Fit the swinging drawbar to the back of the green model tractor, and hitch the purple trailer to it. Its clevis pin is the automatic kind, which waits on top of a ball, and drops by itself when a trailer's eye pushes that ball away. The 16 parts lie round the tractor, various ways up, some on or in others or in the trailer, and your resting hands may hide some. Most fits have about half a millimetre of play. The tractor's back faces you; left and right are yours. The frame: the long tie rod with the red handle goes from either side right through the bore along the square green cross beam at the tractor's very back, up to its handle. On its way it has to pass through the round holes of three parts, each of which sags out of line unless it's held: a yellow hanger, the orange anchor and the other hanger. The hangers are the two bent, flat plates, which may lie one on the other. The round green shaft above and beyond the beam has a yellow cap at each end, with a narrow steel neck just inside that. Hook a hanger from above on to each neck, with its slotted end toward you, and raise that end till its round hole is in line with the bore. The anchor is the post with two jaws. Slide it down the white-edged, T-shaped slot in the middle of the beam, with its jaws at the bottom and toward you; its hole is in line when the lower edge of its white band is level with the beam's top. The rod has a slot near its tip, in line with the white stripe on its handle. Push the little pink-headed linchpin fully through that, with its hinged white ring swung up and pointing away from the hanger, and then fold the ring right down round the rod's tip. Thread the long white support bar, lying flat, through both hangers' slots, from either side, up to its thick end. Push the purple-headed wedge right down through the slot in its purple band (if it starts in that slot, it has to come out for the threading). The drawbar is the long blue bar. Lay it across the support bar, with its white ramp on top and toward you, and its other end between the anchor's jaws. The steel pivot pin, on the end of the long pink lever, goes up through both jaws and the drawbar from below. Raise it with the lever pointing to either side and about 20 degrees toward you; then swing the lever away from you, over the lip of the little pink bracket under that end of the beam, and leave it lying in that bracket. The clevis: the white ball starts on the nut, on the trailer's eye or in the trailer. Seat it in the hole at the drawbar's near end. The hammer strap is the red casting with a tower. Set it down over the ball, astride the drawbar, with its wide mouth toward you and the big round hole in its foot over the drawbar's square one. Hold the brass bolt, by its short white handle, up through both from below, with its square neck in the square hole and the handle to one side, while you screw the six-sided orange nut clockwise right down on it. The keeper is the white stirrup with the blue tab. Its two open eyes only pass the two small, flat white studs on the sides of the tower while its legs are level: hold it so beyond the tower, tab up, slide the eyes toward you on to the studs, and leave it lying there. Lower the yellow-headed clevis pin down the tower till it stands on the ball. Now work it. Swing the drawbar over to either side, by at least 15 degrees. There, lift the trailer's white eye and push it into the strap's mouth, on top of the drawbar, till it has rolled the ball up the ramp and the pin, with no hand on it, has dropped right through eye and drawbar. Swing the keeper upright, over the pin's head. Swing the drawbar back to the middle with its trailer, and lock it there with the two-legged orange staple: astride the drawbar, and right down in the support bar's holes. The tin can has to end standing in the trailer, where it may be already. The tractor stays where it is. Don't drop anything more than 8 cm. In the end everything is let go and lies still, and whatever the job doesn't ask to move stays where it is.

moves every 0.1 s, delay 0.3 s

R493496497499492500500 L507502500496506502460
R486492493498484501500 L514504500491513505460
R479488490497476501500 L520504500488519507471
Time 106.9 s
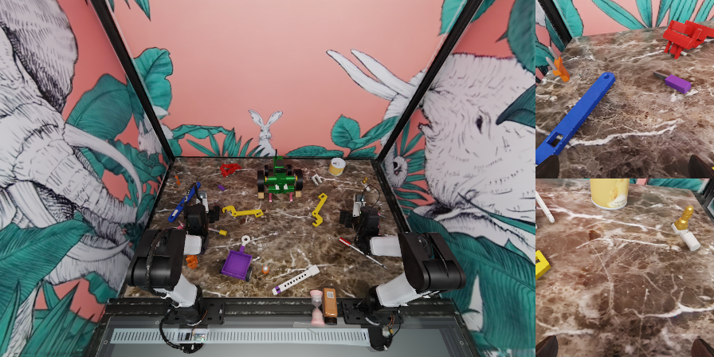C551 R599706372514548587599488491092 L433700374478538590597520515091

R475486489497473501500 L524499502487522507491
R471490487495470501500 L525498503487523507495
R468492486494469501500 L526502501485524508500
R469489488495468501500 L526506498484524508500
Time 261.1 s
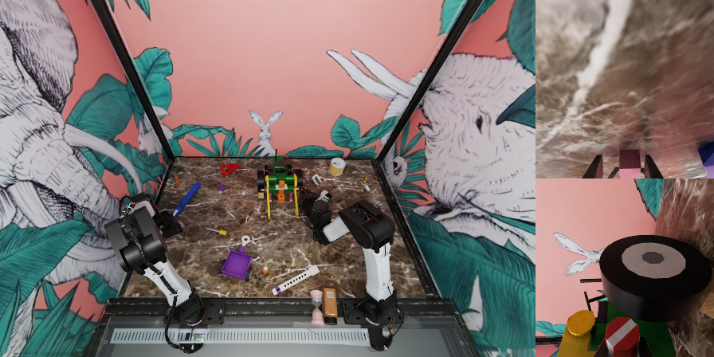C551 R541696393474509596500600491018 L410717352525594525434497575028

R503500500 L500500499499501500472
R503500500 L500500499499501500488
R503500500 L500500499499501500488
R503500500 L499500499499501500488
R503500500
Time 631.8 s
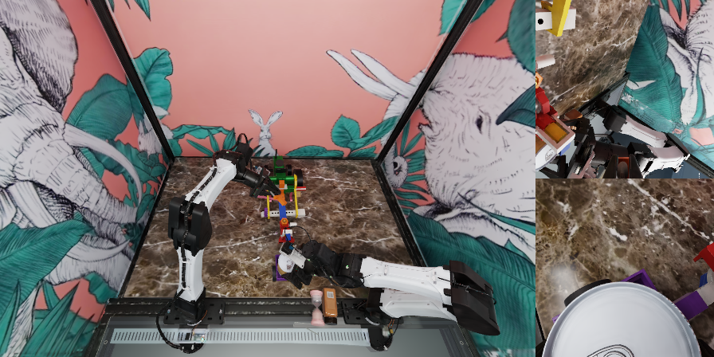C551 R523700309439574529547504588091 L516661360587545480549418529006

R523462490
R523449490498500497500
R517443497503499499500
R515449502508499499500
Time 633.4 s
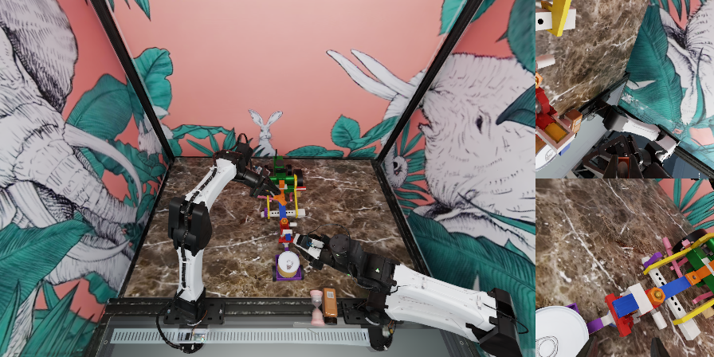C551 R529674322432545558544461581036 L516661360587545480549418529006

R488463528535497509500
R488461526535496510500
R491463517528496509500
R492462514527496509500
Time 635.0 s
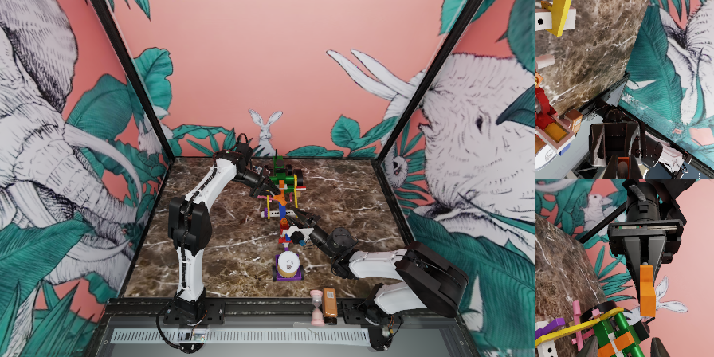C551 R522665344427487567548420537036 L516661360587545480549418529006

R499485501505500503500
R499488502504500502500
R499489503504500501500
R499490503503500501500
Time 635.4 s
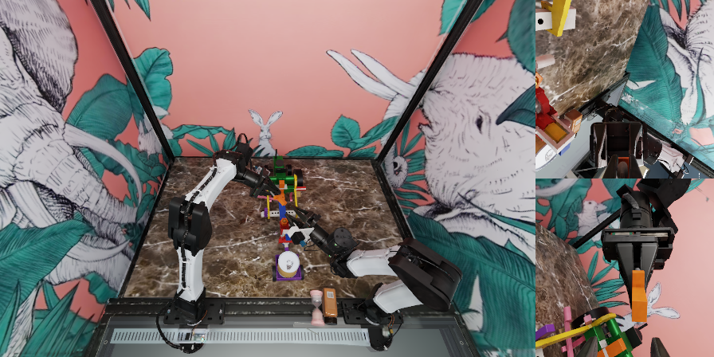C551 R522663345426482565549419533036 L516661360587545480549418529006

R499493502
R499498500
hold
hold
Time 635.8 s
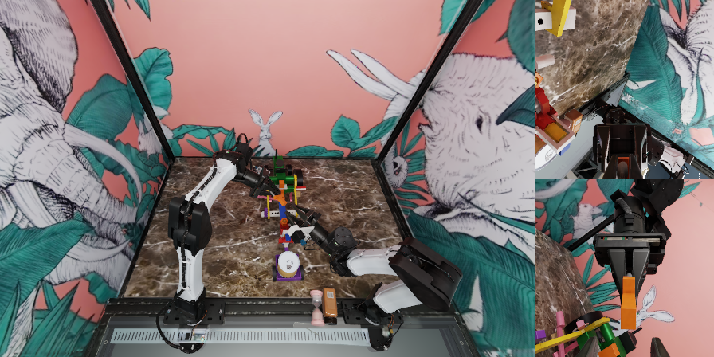C551 R521660345426479565550419531036 L516661360587545480549418529006

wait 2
R494498505
R490497509
R488497511
R490502509
R491505507
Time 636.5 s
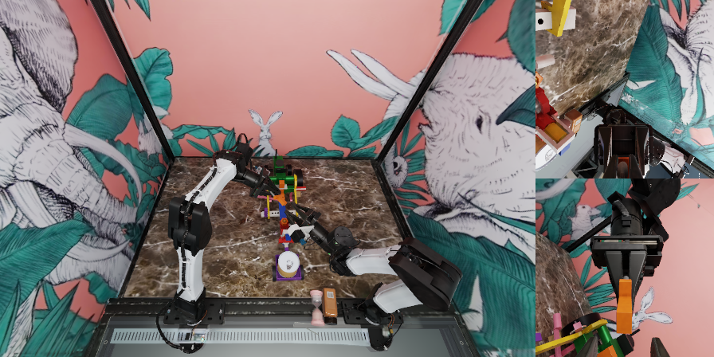C551 R521659346427478564551419530036 L516661360587545480549418529006

R492506506498499498500
R491507506498499498500
R491507506498499498500
R491506506498500498500
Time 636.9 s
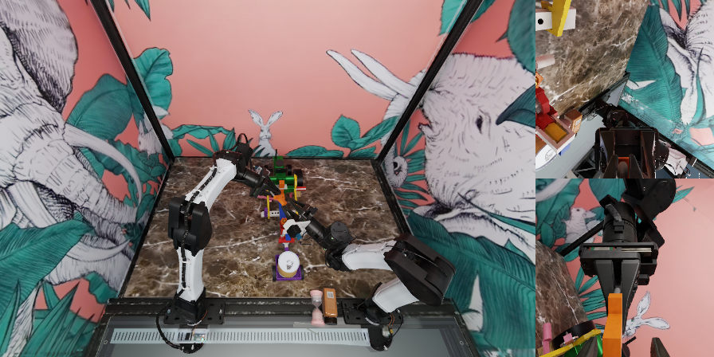C551 R518657349427476564552419529036 L516661360587545480549418529006

R492504504
R494505502498499498500
R495507500498499497500
R495509500497499497500
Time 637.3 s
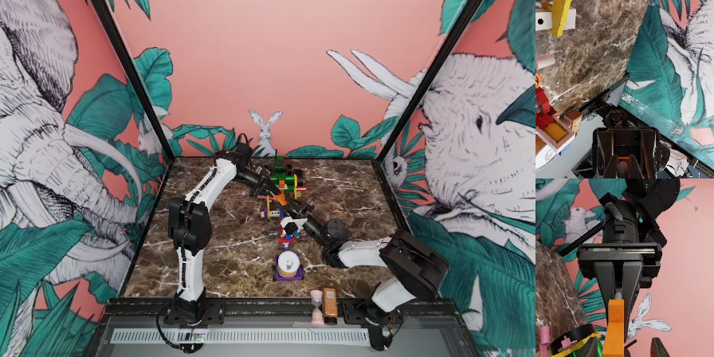C551 R516656351427476564552419529036 L516661360587545480549418529006

R496509500497499497500
R496508500497499498500
R496508499498499498500
R497506500
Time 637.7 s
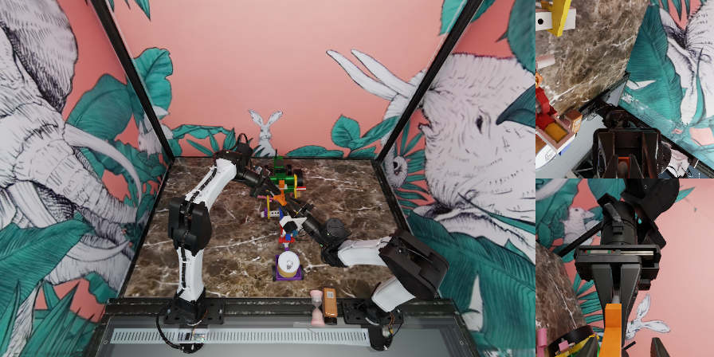C551 R516656351427476564552419528036 L516661360587545480549418529006

R497505499
R498502499
hold
hold
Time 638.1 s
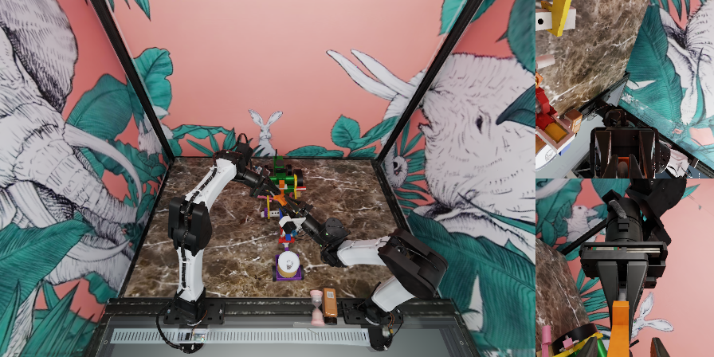C551 R515658352427478564550419530036 L516661360587545480549418529006

hold
hold
R500499500500500500464
R500499500500500500464
R500499500500500500485
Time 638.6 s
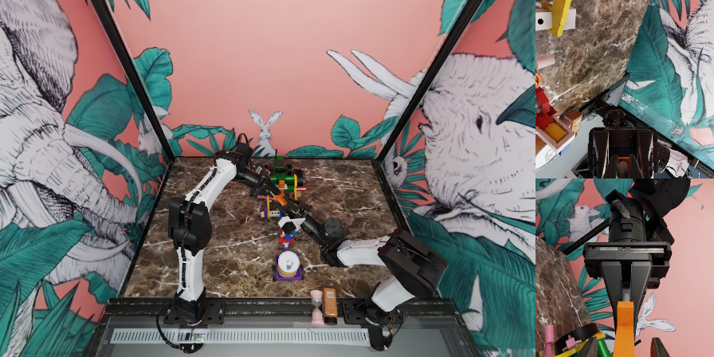C551 R515658351426478564550419530036 L516661360587545480549418529006

R500499500500500500489
R500500500500500500489
R500500500500500500489
hold
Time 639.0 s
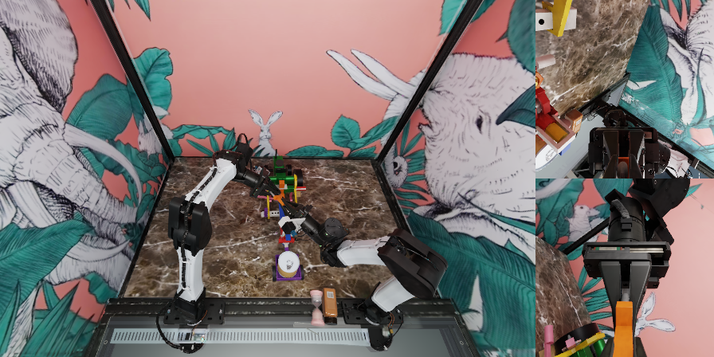C551 R515658352426478564550419530012 L516661360587545480549418529006

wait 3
L501499500500500499518
L501499500500500500518
L500499500500500500514
hold
R501498499
R501498499
R501498499 L491496502
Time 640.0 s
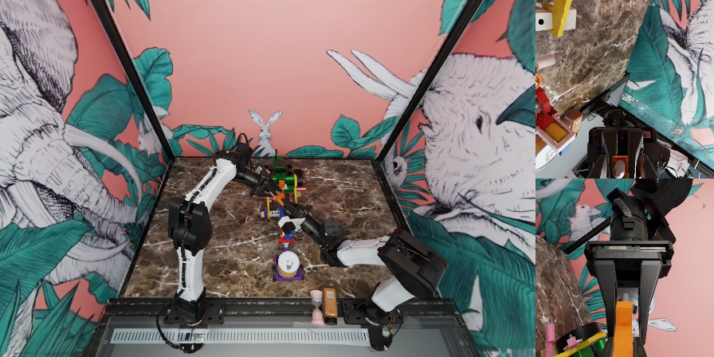C551 R515659352426479564550419531012 L516661360587545480549418529023

R501498500 L481492504
R501498499 L468489505501500500500
R501498499 L459491503501500500500
L456499492505502500500
L457506482508504500500
L458510474512506500500
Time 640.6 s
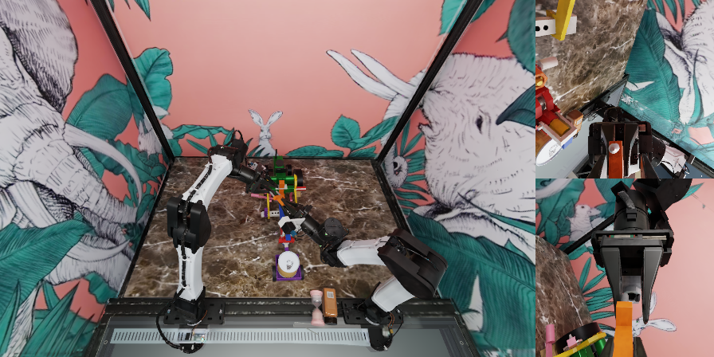C551 R515658352426479564550419531012 L510658363587545482549417528023

L470502476512505499500
R501502503495500496490 L470499477518506499500
R502506506490500492490 L467502477521506500500
R503508507488501491490 L467506478520505501500
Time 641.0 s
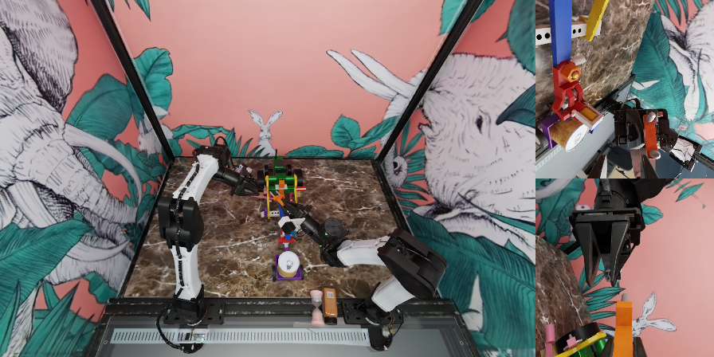C551 R515658352426479564550419531012 L497661361587546484549416525023

R503513510484501488490 L463509479522505502500
R502524513479501485490 L463510478525507503500
R503524512481501487490 L472509482521507503500
R504526512479501486490 L472510483524507504500
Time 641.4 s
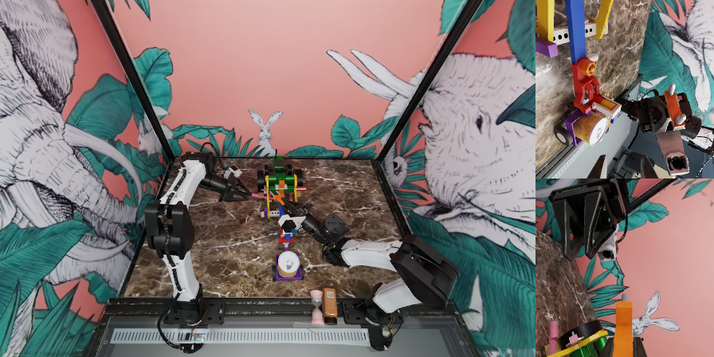C551 R515657351425485564546418535012 L487663356588546489547412510023

R505530511477500484490 L471512481525508504500
R505528512474501482490 L468516480528508505500
R506527510474501482490 L467516483531508506500
R507530507472500481490 L473517485532509507500
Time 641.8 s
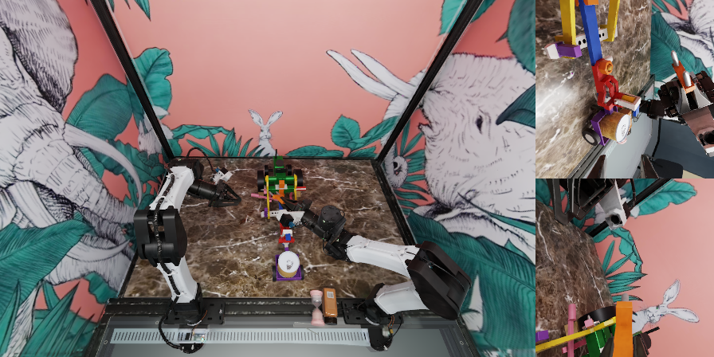C551 R514660354424505565536419547012 L478666352587548495548413491023

R509535506471500480490 L477517486533509508500
R510537506470501479490 L481517489533509508500
R510542505470501479490 L483517491532509509500
R511545502469501478490 L486518495532509510500
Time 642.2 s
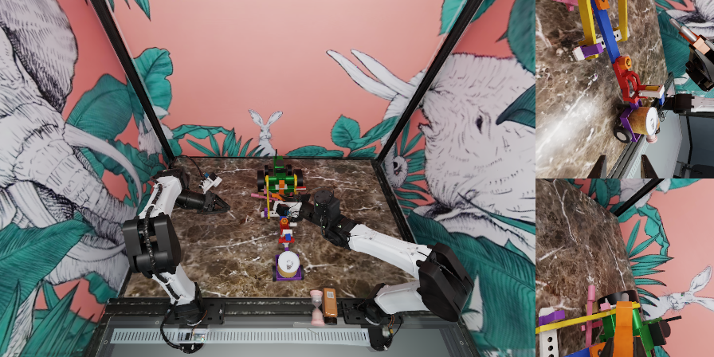C551 R514662358427528562524425562012 L468671348586551505550419468023

R513543501469501478490 L489518497532508510500
R513540500469500479490 L494518499531508511500
R514537499470500479490 L497518501531508511500
R515537497470500479490 L501517505531507512500
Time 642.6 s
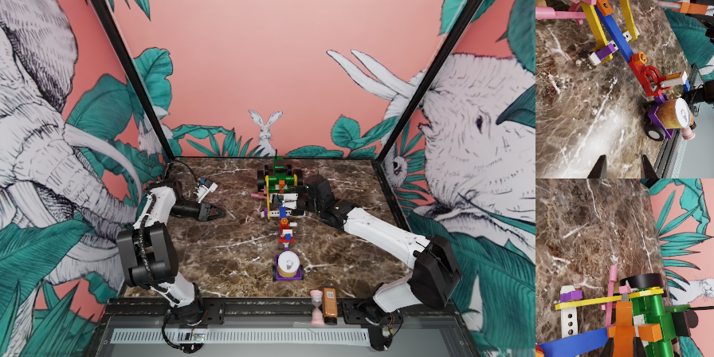C551 R514667362435553554512437577012 L464676346584553514551434444023

R516537495470500479490 L504518507531507513500
R517536494470499479490 L508517511531506514500
R519535492469499478490 L512516515531506514500
R519532490471499480490 L518514519529504513500
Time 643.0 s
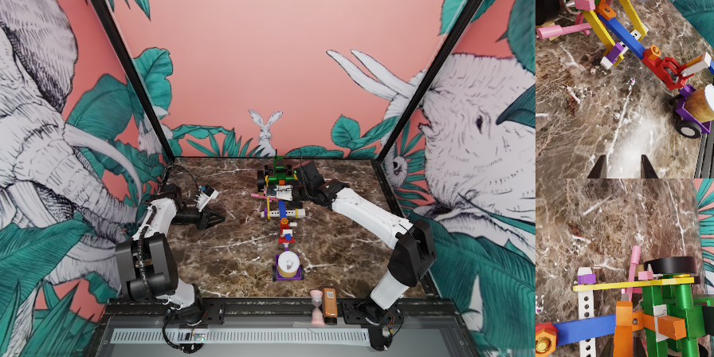C551 R515672366446574540504455589012 L463681345581554524551456427023

R519529487473499482490 L519511522525502512500
R520527484476500484490 L518508522521500510500
R519523485479500486490 L512504522518498508500
R518524485483500489490 L505501517513497506500
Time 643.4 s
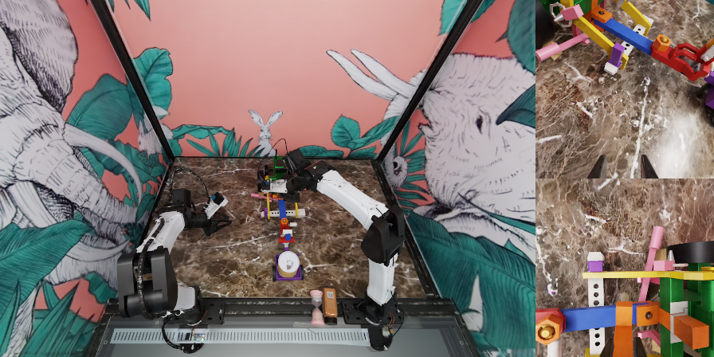C551 R515678369459588523498474597012 L469687347577556531548481414023

R516525487486500491490 L499499512509496504500
R515525489488500493490 L497498508507496503500
R513525492489500494490 L497499504505497502500
R512525494490500494490 L498500501504498502500
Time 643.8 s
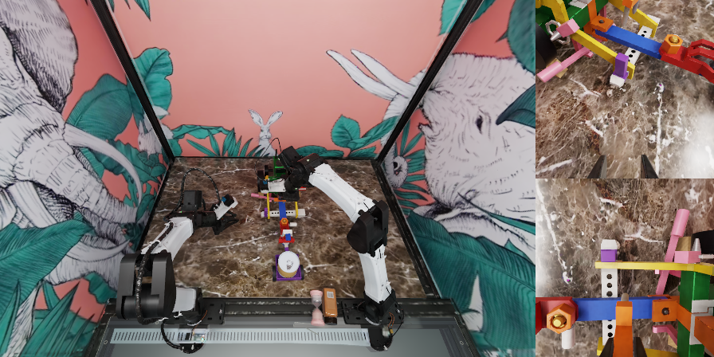C551 R516681368468594512496486599012 L474689351574556537547495412023

R511525494490500495490 L498500500503498502500
R510524495491500495490 L499500500502499502500
R510521495491500495490
R510519494492500496490
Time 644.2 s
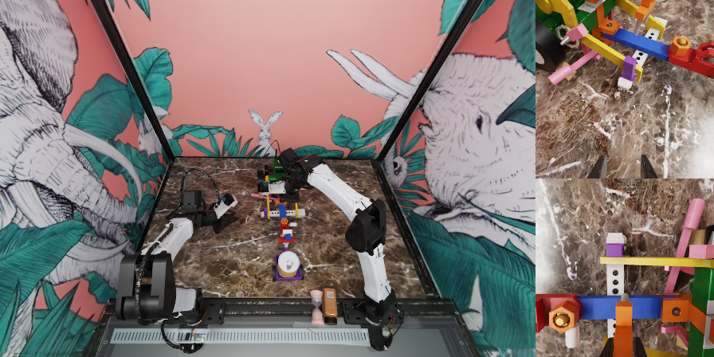C551 R517684367470595509496490599012 L474689352573555540548499413023

R510516494492500496490
R510514494493500497490
R510514494493500497490
R510514494493500497490
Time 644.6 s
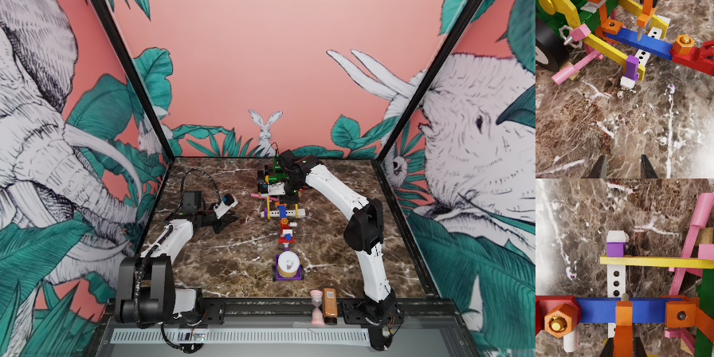C551 R517687367471596507496491600012 L474689353572556541549501413023

R509513494493500497490
R506512493494500497490
R503508494496500498490
R500503496
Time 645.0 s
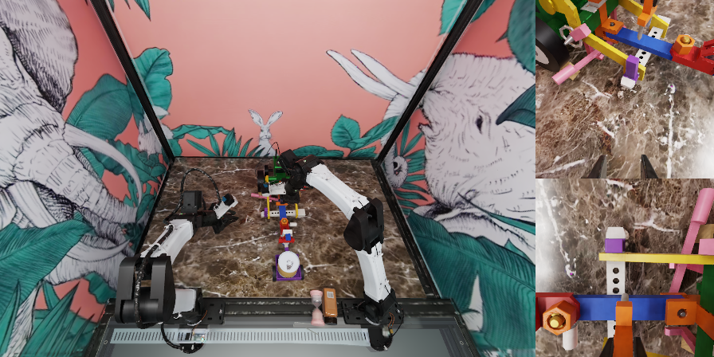C551 R519687368472596506496493600012 L474689353572556541549501413023

R500500498
hold
hold
R499498500
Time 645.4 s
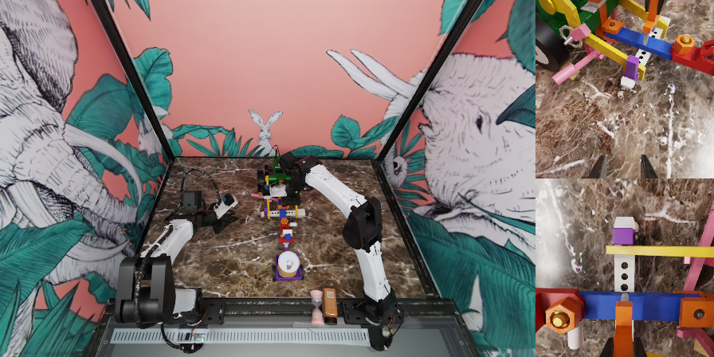C551 R520690366474597501496497600012 L474689353572556541549501413023

R499498500
R499498501
R499498501
R500498501
R500498501
R500498501
R499501501500499501490
R498503501500499502490
R498506501
R498508501
R498505502
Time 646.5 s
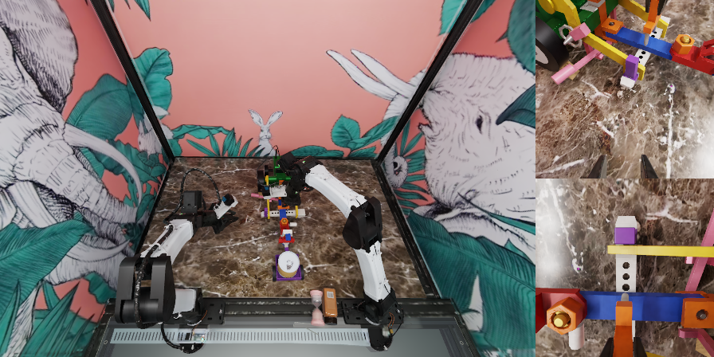C551 R520691366474597501496498600012 L474689353572556541549501413023

R498501503
R498498504502499502490
R498497503502499502490
R499496503
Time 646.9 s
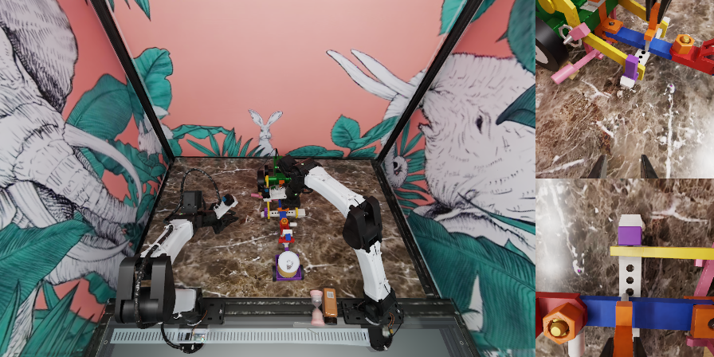C551 R520694365474597499496500600012 L474689353572556541549501413023

R499496503
R499496502
R500496502
R500496501
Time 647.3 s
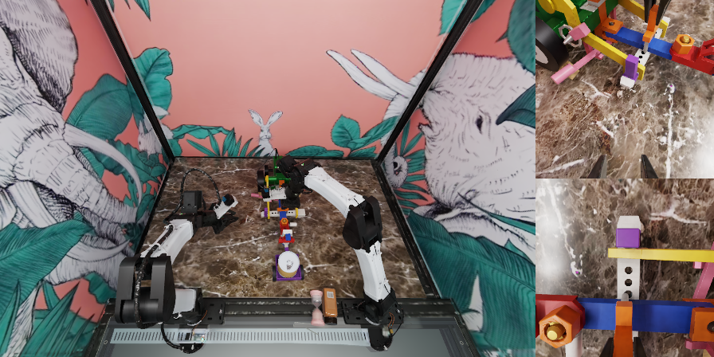C551 R520694365474596500495499600012 L474689353572556541549501413023

R500497501
R500497500
R500497500
R500497500
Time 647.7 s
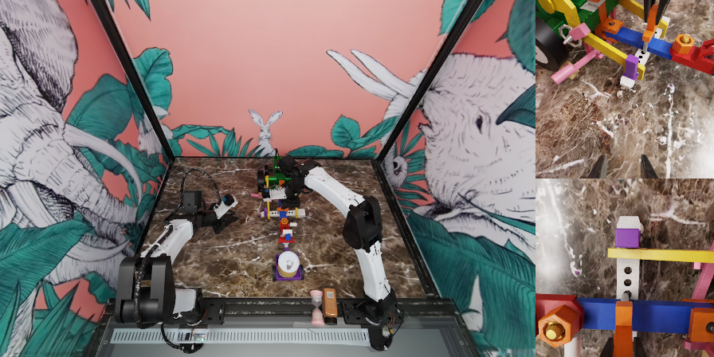C551 R520694366473596500495499600012 L474689353572556541549501413023

R500497500
R500497500
R500498500
hold
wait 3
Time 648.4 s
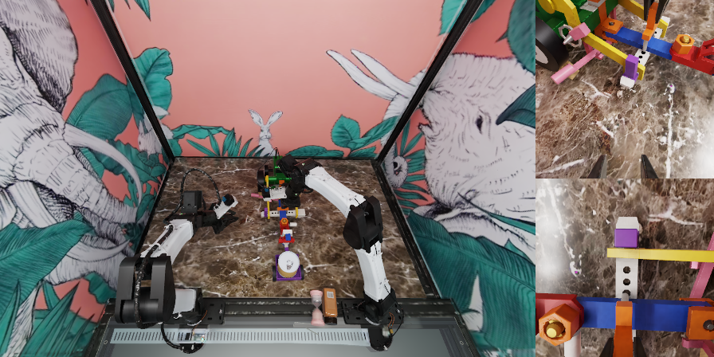C551 R520693366473596500495498600012 L474689353572556541549501413023

hold
R500502500
R500504501
R500506500
R501507500
R501508500
R500507501
R500504502
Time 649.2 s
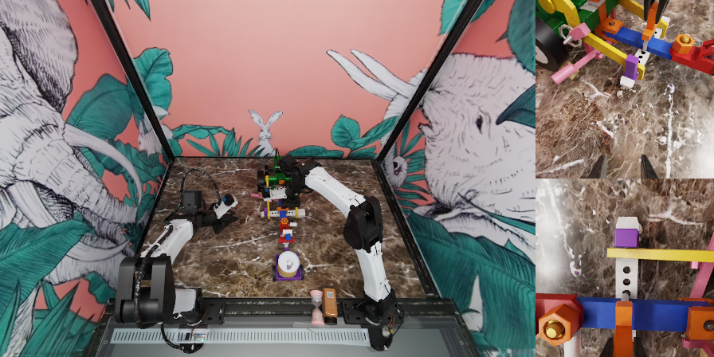C551 R520694366473596500495498600012 L474689353572556541549501413023

R500502501
hold
hold
hold
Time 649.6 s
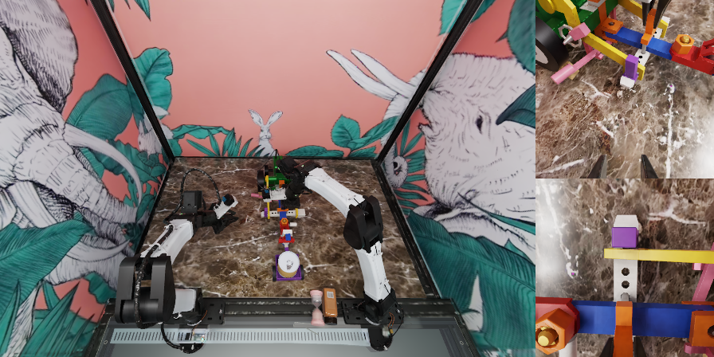C551 R520696366473596500495498600012 L474689353572556541549501413023

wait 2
R500504500
R500507500
R500507500
R499507501
R499507501
R499506501
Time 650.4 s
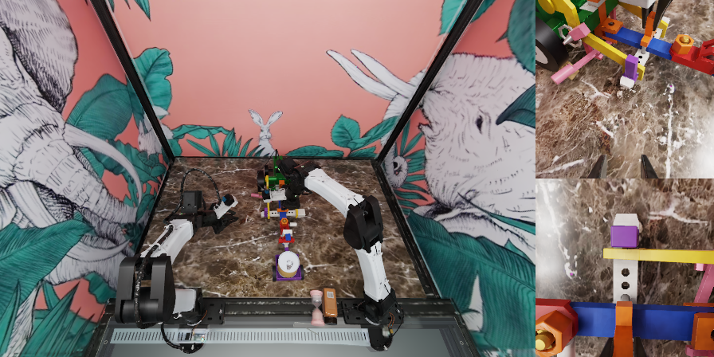C551 R520697366473596500495498600012 L474689353572556541549501413023

R499505500
R500503500
R500503500
R500504500
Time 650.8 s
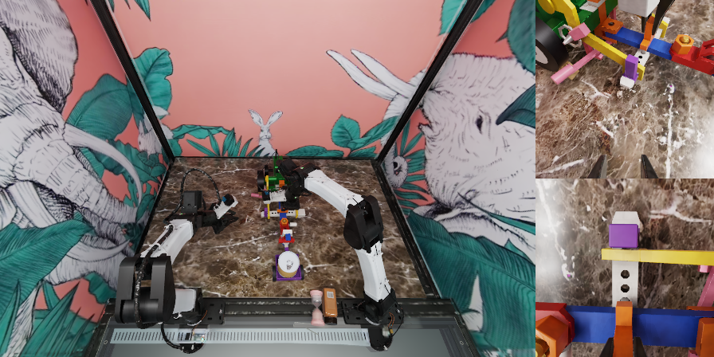C551 R520699366473596501495498600012 L474689353572556541549501413023

R500503500
R500503500
R500503499
R500503500
R500503500
R500503500
R500503500
R500503500
R500503500
R500503500500500499514
R500503500500500499512
R500503500500500499510
R500503500
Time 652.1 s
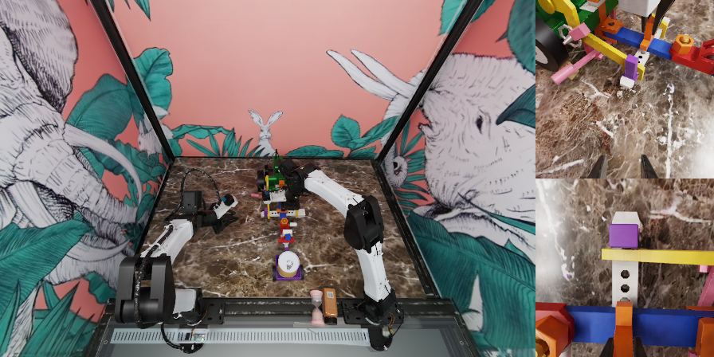C551 R520699366472596501495498600012 L474689353572556541549501413023

R500503500
R501503500
R504492500
R507481500
R510469500501501501500
R513459500
R527466496502506507500
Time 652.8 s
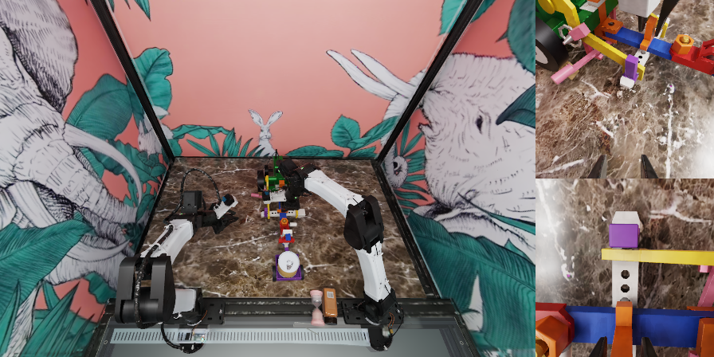C551 R520699366473596500495498600023 L474689353572556541549501413023

R537471492504510514500
R531476491505509514500
R526475499508510519500
R521478505511511522500
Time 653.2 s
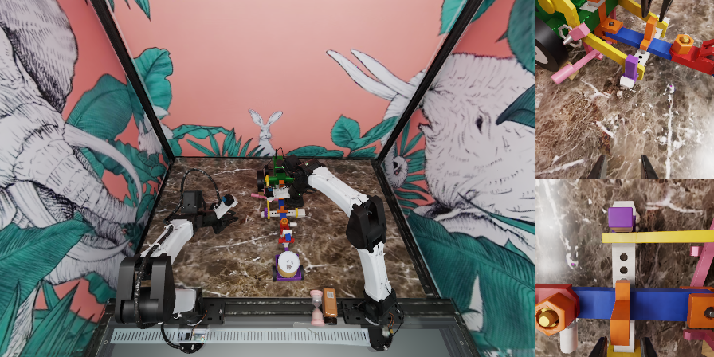C551 R526694365472596500498500600023 L474689353572556541549501413023

R515484501508509519500
R520481503509511520500
R521479506511512522500
R516481502509510519500
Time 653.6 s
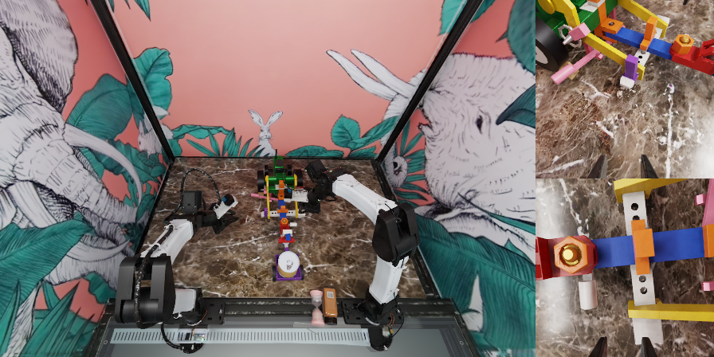C551 R539694361461592504510499600023 L474689353572556541549501413023

R521479503510511520500
R522478505511511522500
R517481500509509519500
R520480503509510518500
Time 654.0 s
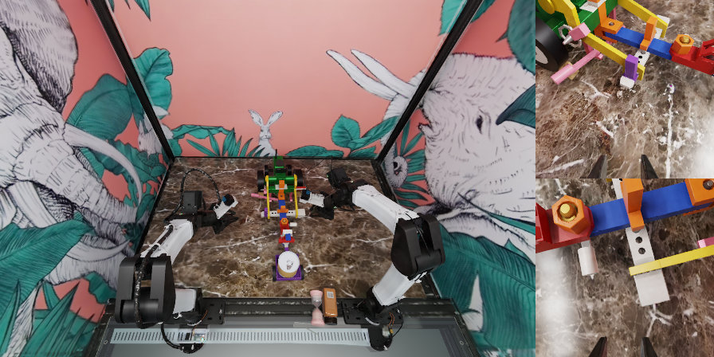C551 R549694359449585514523498597023 L474689353572556541549501413023

R517479504510509518500
R518481500509508518500
R513481502508506514500
R508480503508504512500
